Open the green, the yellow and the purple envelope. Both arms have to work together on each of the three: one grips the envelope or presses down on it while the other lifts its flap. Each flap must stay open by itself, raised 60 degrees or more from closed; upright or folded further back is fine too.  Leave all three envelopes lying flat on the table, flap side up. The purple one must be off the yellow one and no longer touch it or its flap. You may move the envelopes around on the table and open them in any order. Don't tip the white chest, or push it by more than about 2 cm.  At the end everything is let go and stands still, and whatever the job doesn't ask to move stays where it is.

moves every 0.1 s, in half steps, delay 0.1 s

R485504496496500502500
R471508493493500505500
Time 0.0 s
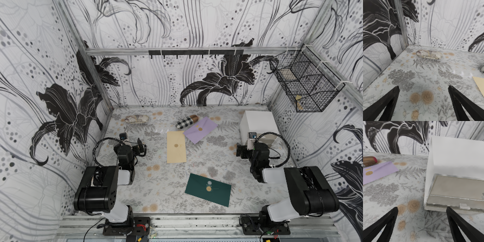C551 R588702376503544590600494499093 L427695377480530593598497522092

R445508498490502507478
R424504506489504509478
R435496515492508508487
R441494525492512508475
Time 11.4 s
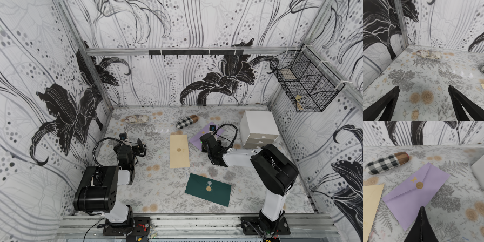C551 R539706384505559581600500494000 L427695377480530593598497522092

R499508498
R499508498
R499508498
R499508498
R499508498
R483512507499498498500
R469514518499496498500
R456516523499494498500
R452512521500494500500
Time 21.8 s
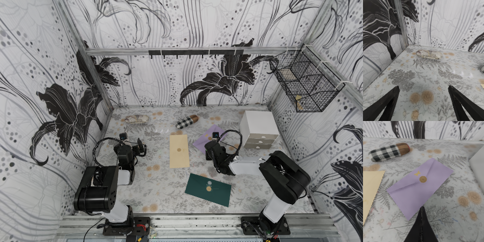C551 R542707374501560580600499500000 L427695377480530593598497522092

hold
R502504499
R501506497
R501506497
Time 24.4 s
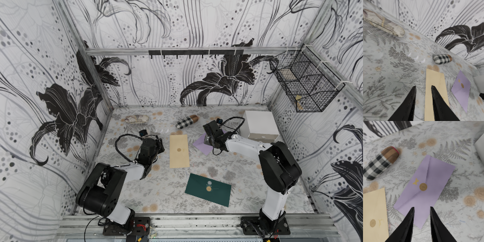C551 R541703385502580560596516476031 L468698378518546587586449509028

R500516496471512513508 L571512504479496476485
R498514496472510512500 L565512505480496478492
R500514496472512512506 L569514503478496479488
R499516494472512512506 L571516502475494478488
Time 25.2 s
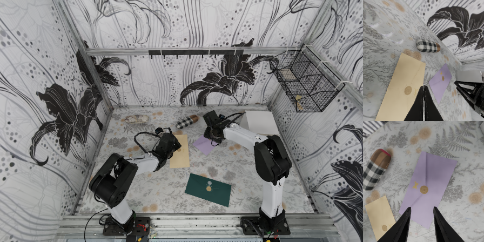C551 R542703390501589546589520460044 L493699380531555578573434517000

R499518494472514512500 L577518497472498480500
R501520491470516511500 L578522495470498480500
R499518492472514510500 L568522497472498481500
R500522489472514510500 L571526493471498482500
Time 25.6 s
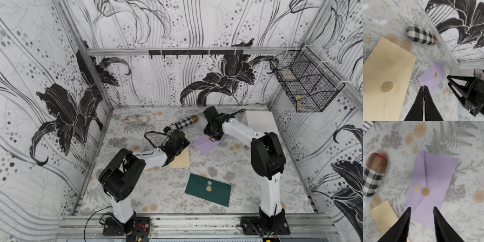C551 R541704393500592539585521451044 L506700381538559572566428524000

R501524487470516511500 L574530494466496482500
R501522487472514510500 L566526496470496485500
R500524489472516510500 L569530492467498484500
R500524485470516511500 L563536490463496485500
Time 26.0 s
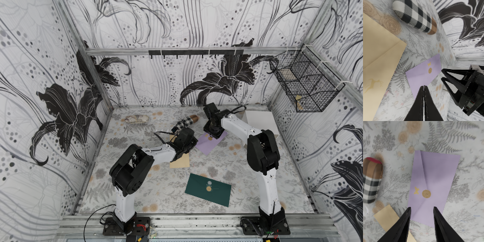C551 R542705395498595532580520443044 L517702382543563565559426533000

R498522486473516509500 L555534491467496488500
R501524482473514507500 L550538489470498491500
R500524480475512507500 L538538486473498494500
R499522483476510506500 L535536489476498495500
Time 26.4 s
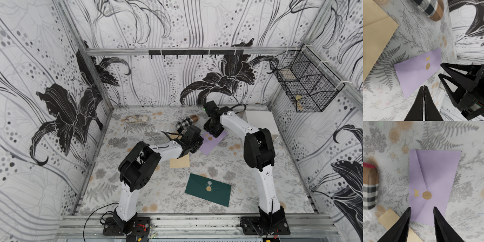C551 R542707397497597525574519436044 L526705382547567557553427542000

R500522480478508505500 L528532490479498496500
R500520480480508504500 L525526492481498497500
R499516478483504505500 L517520493486498497500
R500516480486502504500 L514522492489498500500
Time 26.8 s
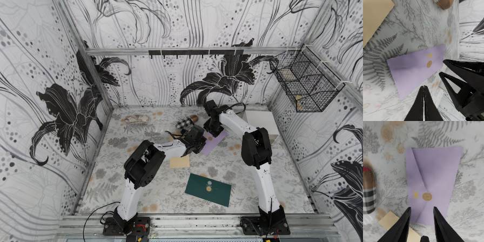C551 R542708398496598520571517432044 L531708382549570552551428548000

R499518483488502503500 L512524493492498501500
R499522487488500503500 L515526494493498503500
R500526489488500503500 L515526496494498502500
R500524489488500503500 L513522499
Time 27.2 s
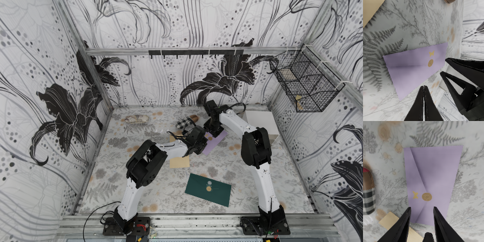C551 R542709398496598519570517431044 L533709381549570551550429549000

R498518490490500502500 L506518499
R496510491493500503500 L503512503
R495508489493500503500 L503508503
R497508488493500503500 L503508503
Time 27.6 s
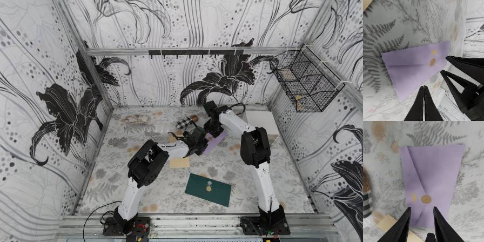C551 R542711398496598518570516431044 L534711380549571550551430550000

R497508488493500503500 L503508503
R497508488492500501500 L503508503
R500508489494500501500 L501508502
R501506491 L498506501
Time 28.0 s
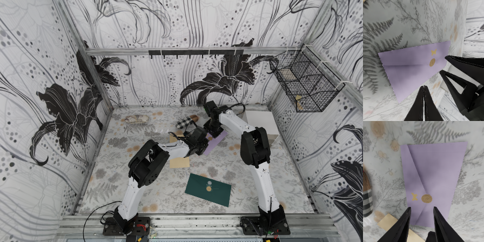C551 R541711398495598517570516430044 L534711381549571550550430550000

R501502493 L496504502
R502502495
R503502497
L497502499
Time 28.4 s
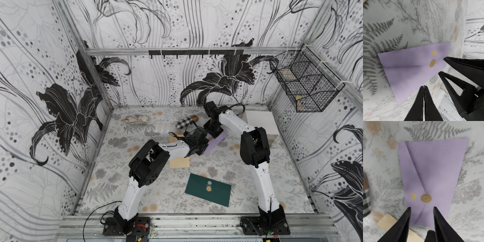C551 R541712397494599516570515430044 L534712381549571551550430551000

hold
hold
hold
hold
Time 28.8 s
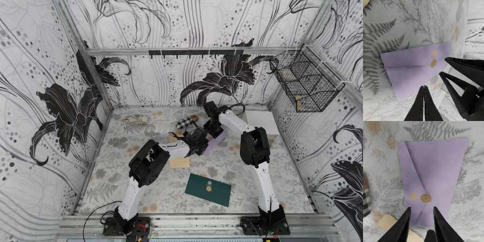C551 R541712397494599516570515430044 L534712381548572550550430551000

hold
hold
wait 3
R501512502 L503514497
R502524504 L507526495
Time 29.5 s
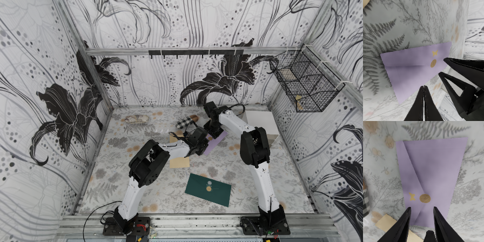C551 R541712396495599515570514430044 L534712381548572550550431551000

R502530504 L508532494500502500500
R498526510 L506530493
R496522511 L502524495
R494522511 L498520496
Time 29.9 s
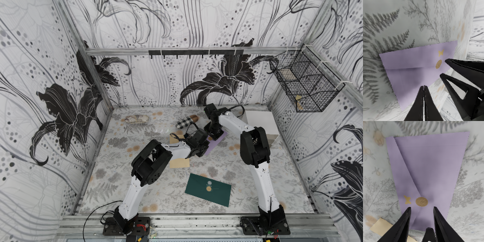C551 R542715396495599514570513430044 L535716380548573549551431551000

R495520509 L498520494
R495522509 L494522492
R494524507 L492524491
R494524507 L492522491
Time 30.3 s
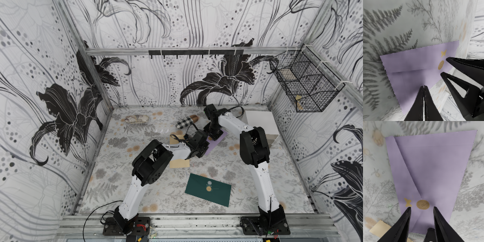C551 R542717397495599515570514430044 L535718380548572550551431551000

R496520506 L494516492
R495516504 L495514493
R497512503 L494514492
R497510503 L494514492
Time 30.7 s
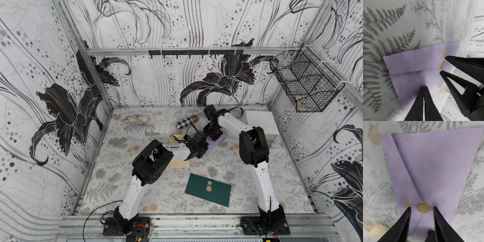C551 R542718397495599515570514430044 L535719380549571550551430551000

R497510503 L494514492
R496510502 L494514492
R496510502 L494514492
R496508502 L494512492
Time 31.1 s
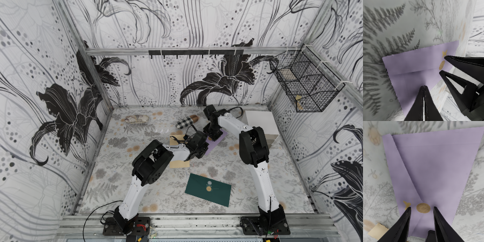C551 R542718397495599515570514430044 L535719380550570551550429550000

R497508503 L493514490
R499508503 L494514492
R499508503 L494512492
R499508503 L494512492
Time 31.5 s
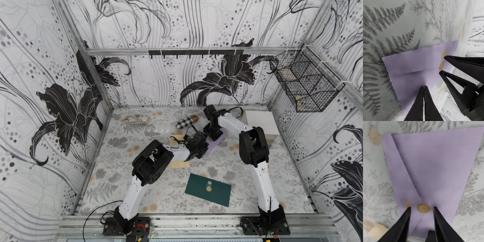C551 R542718397495599515570514430044 L535719380550570552549428549000

R499508503 L494512492
R499508503 L494510492
R500508504 L495510493
R500508504 L495510493
R499508503 L495510493
R499508503 L495510493
R499508503 L495510493
R500508504 L495510493
R499508503 L495510493
R499508503 L495508493
R499508503 L495510493
R500508504 L495508493
R492502512 L495516493
R483496521 L494522492
R477496527 L494522492
R473496529 L494522492
R476496515 L494522492
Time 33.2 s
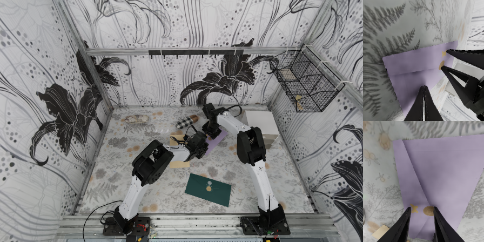C551 R540718401494599516570515430044 L535719380550569552549428549000

R477498508 L494522492
R477492508 L494522492495500504500
R475486508 L494522492495500504500
R475480508504498505500 L494522492495502504500
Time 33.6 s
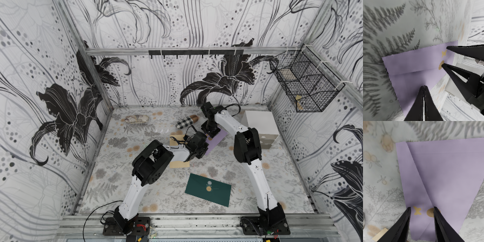C551 R540719402497599513569511429045 L535719380550569552549428549000

R474474511504498505500 L494522492495502504500
R476472510507498506500 L494522492
R474466511507498506500 L494522492
R472460512509498507500 L494522492495500504500
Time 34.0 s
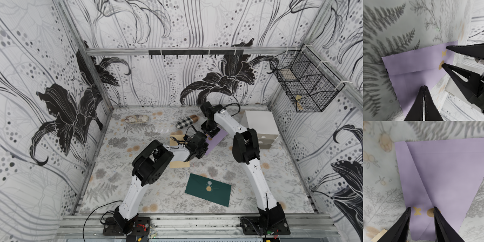C551 R540719402498599510569509429045 L535719380550569552549428549000

R472454512509498507500 L494522492495500504500
R472452512510498509500 L494522492495502504500
R472452512512498508500 L494522492495502504500
R472452512512498508500 L494522492
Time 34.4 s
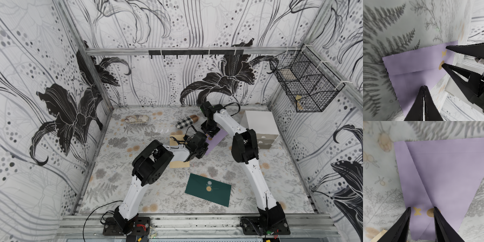C551 R540719402499600509569507428045 L535719380550569552549428549000

R472452512512498508500 L494522492495502504500
R472452512512498508500 L494522492495502504500
R472454512512498508500 L494522492495502504500
R474458511512498508500 L494522492495502504500
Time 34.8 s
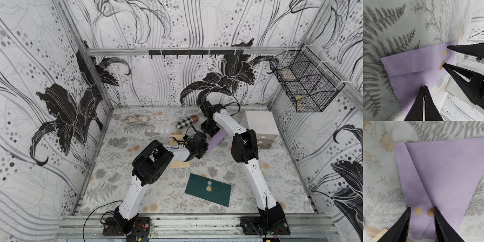C551 R539718402498599510569508429045 L535719380550569552549428549000

R482466508509498507500 L494522492495502504500
R487472506507500506500 L497522493495502504500
R499474498 L497522493495502504500
R513476494 L497522493494502502500
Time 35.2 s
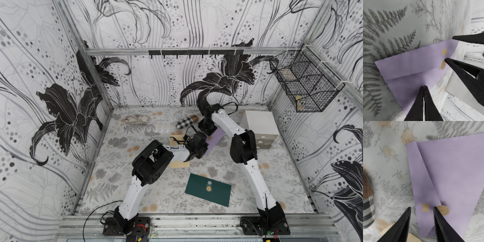C551 R534716404495599515570514430045 L534719380550569553549428549000

R517480495 L496522491494502502500
R517488493 L497520493494502502500
R512500493 L497522493495502504500
R511510491494500496500 L497522493495502504500
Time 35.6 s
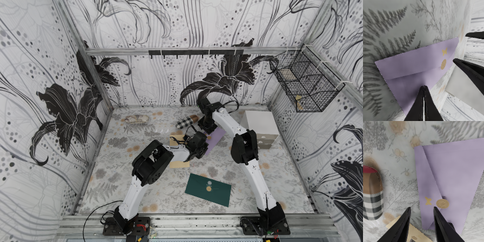C551 R534712404493598517570517431045 L534719380550569553549428549000

R509512496 L497522493495502504500
R508512499 L496522491494502502500
R505510502 L497522493494502502500
R503512501 L496522491494502502500
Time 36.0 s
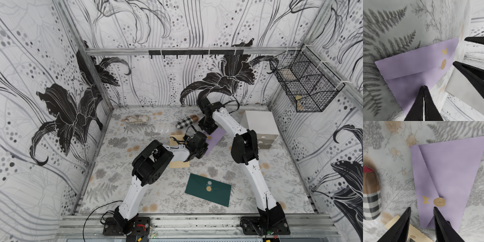C551 R535712404494599516570515430045 L534719380550569553549428549000

R501512502 L497522493494502502500
R500514500 L497522493495502504500
R500514500 L497522493495502504500
R500514500 L497522493495502504500
R516514482497494499500 L496522491494502502500
R530514468497490499500 L496522491494502502500
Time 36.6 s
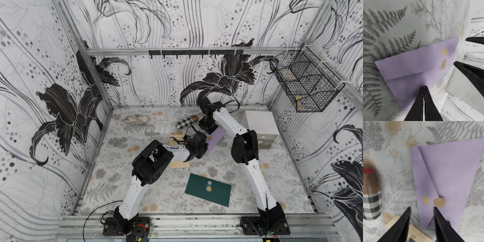C551 R535712403494599515570515430045 L534719380550569553549428549000

R537506460500486500500 L497522493494502502500
R522468484511488506500 L496522491495502504500
R506470504514492507500 L497522493495502504500
R494486511512494508500 L497522493495502504500
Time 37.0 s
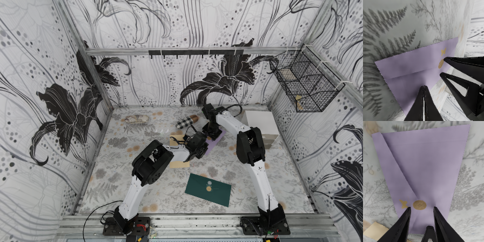C551 R541717396497600509573509432045 L534719380550569553549428549000

R491498508509494507500 L496522491494502502500
R491500504507496506500 L496522491494502502500
R491498504507496506500 L496522491494502502500
R492498506506498504500 L497522493495502504500
